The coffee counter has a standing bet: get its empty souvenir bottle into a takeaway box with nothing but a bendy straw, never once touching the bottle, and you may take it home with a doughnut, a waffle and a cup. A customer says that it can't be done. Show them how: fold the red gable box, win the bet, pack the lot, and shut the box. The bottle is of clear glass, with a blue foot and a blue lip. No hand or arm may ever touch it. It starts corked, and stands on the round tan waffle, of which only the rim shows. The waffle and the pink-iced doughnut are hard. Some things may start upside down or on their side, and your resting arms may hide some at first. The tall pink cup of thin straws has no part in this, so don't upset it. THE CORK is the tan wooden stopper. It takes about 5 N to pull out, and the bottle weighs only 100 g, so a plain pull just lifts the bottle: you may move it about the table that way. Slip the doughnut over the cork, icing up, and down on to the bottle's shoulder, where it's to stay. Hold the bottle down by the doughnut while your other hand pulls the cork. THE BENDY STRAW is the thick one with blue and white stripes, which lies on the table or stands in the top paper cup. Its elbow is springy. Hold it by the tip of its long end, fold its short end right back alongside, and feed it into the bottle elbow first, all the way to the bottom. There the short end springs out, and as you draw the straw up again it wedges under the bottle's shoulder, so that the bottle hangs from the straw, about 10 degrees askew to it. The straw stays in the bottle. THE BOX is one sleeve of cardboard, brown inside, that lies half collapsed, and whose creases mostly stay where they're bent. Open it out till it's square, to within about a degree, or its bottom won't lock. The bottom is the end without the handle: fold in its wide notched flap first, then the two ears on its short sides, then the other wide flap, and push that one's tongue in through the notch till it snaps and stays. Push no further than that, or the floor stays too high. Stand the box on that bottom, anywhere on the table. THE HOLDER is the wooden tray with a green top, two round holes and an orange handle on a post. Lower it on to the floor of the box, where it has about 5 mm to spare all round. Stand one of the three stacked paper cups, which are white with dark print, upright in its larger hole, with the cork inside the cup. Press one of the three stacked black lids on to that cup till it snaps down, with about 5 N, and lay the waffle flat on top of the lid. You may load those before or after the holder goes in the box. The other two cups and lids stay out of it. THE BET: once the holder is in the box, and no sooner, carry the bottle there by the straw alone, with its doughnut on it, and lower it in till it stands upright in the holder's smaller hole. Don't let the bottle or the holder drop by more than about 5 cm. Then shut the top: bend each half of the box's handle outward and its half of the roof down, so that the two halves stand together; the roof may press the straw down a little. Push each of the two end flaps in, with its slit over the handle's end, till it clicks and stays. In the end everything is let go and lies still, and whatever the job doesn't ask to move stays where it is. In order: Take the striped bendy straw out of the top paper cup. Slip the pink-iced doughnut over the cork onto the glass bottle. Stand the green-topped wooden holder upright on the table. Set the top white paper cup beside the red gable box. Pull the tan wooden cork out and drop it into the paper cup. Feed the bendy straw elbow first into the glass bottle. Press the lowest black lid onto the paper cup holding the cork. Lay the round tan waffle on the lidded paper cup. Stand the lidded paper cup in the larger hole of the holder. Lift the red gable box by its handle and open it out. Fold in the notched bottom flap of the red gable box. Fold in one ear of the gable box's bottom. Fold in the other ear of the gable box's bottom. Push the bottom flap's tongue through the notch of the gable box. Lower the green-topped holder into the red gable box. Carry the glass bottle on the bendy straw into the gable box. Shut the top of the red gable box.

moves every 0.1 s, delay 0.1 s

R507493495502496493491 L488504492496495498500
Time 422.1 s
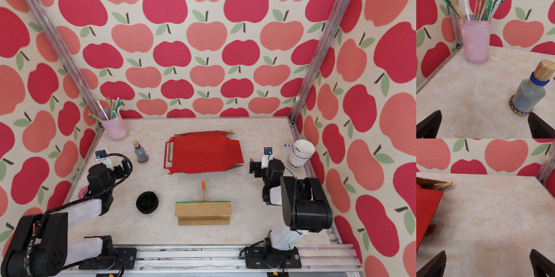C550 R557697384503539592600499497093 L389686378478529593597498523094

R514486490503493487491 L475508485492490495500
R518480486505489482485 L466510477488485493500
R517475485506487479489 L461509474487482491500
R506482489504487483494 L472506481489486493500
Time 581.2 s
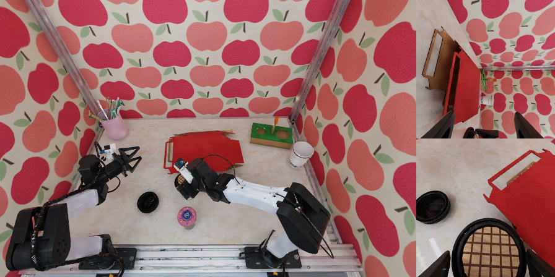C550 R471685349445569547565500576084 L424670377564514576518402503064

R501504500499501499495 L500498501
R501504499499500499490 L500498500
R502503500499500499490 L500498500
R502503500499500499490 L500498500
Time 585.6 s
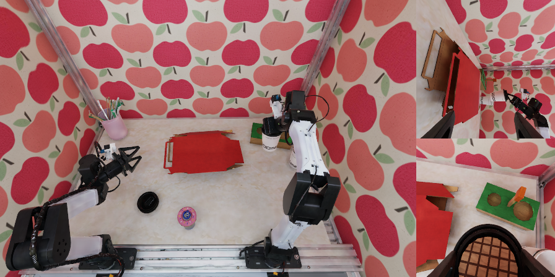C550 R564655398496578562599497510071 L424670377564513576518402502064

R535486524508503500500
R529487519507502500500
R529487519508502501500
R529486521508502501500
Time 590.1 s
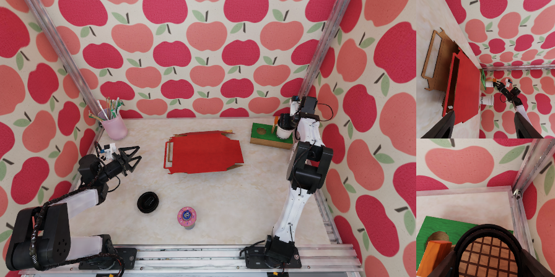C550 R594678429506571571599503490071 L424670377564513576518402502064

R500504498
R500504498
R500505498
R500505498
R500504498
R500504498
R500504498
R500504498
R500505498
R500504498
R500504498
R500504498
R500504498
R500504498
R500504498
R500504498
R500504498
R500504498
R500504498
R499504498
R499504498
R499504499499500500514
R499504498499500500509
R499504498
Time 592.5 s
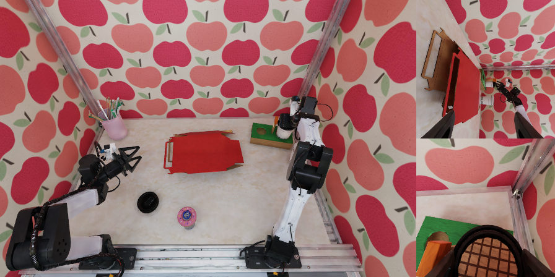C550 R594678429506571570599503490078 L424670377564513576518402502064

R500502499
R500502498
R500502498
R499502499
R500502498
R500502498
R499479496500500500500
R499455493502500499500
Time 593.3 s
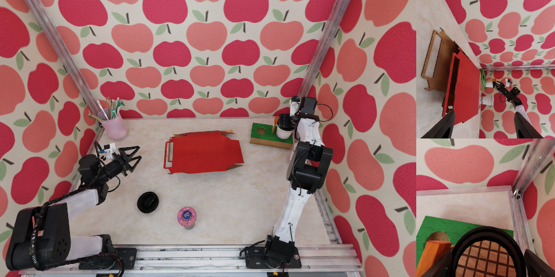C550 R594679429506571570599503490080 L424670377564513576518402502064

R497434489502499498500
R495416487505498497500
R495429488505498497491
R484453478503491494491
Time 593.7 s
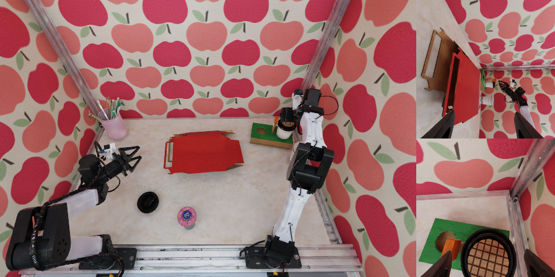C550 R594666428506571570599503490078 L424670377564513576518402502064

R473473469502484490495
R464481463503478487493
R461478465507475484493
R470469482511480486500
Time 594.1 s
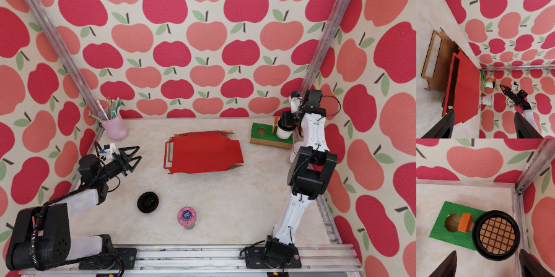C550 R588667418501575566600497501067 L424670377564513576518402502064

R471468486513479486493
R471471486514478485493
R476476486512482488500
R472476484513481487492
